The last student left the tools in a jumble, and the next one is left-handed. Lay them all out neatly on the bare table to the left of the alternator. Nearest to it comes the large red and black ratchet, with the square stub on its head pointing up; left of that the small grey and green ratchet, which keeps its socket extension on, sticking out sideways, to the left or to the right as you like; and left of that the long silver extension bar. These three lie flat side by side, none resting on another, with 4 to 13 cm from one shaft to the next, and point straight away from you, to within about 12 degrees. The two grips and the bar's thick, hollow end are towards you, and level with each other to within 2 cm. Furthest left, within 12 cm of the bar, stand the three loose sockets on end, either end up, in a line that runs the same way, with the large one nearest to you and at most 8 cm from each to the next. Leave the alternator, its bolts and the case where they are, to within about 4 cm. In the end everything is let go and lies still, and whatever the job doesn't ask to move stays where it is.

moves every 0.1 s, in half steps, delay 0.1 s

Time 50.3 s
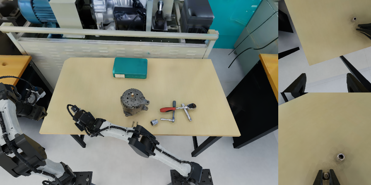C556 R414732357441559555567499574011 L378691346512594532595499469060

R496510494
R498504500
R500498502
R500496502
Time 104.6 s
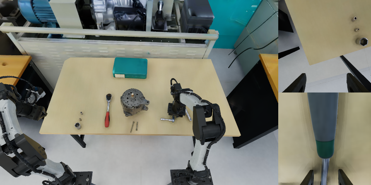C556 R559736363500600499598500482036 L378691345511594531595499469060

R500502498
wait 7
R500502498500500500464 L516502503498496496479
R500502498500500500464 L532504504496492492479
R502478498500500500486 L550506508489486484489
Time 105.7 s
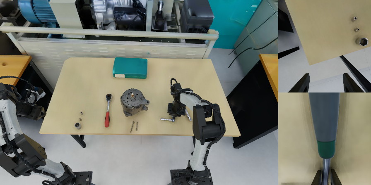C556 R558736363499600500598501482010 L379691346512594531595498470040

R502452496498500498491 L570508509487482479500
R496424498502496500491 L578506506483478473500
R490396502506494502491 L578504502481476471500
R488390511512494503491 L568502499483478473500
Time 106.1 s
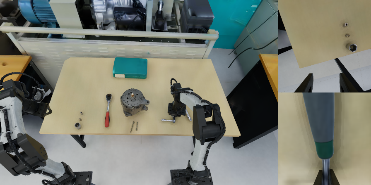C556 R559733362500600496598499482010 L388691348517595527597489477039

R469388517525484511491 L572500503481478469500
R453390518535472516491 L580498504478476467500
R439396519541464520491 L590494508478474463500
R433404521545460522491 L597490509476472463500
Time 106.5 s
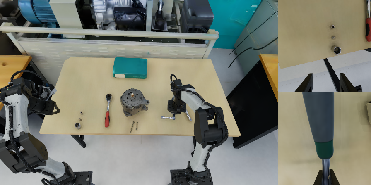C556 R554723363496600504599504490010 L399692349527594521596476487039

R431414521549460524491 L597490509476470463500
R431418525551458524491 L597492513476470463500
R427414529555458525491 L599500513476468463500
R426408536557458527491 L599504517476466463500
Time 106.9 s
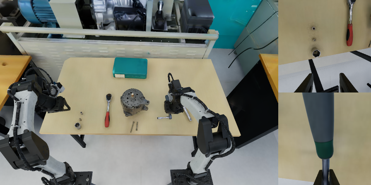C556 R548719362488598514599511506010 L411691351537591517593463499039

R426404536559458527491 L601510521476466463500
R425400534559458529491 L599518523476466465500
R439410533551466524491 L573518521481472473500
R439406531553466526491 L573518525483472473500
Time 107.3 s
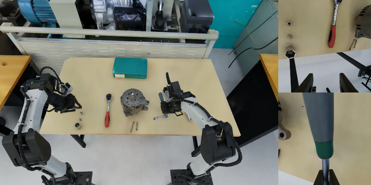C556 R539713362475593527595518526010 L427692352549586512585450517039

R435400527557464527491 L577516526483472471500
R429392521561460529491 L591514526478472467500
R423380522566456531491 L595508526478472465500
R421374526568456533491 L589500526476474465500
